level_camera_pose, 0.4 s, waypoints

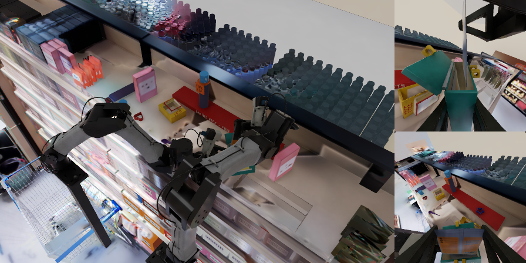R 165 756 691, -17 44 88, 98 19 10, 77. L 121 870 646, 98 1 19, 18 -37 -91, 36. Camera 1023, 0 75 66, 100 0 0
R541689423483544588598519510077 L530717412598501519518463409036

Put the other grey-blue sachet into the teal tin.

R543690423482544588598520509071 L530717411598501518518463409000
